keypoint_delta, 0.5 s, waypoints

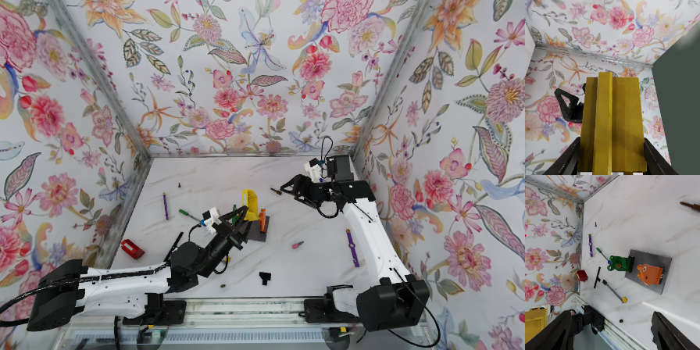R 96 611 424, -71 59 38, 66 75 6, 76. L -46 566 318, 63 -23 74, -30 -95 -4, 52. Camera 901, 0 77 64, 100 0 0

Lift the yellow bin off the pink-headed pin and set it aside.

R447466480490472485462482480 L484496492499528506483447500
